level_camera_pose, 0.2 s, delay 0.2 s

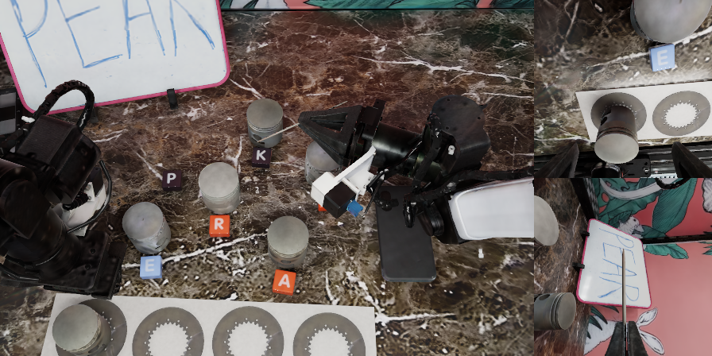R 45 558 384, -93 1 38, 2 -100 5, 2. L -238 601 186, -1 100 -1, 99 0 -13, 81. Camera 713, -2 88 48, 100 2 0
R511639346407501538502400505002 L440650296499600499599500487081

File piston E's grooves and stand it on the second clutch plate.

R511639346407501538502400505000 L451651323499600499600500496082
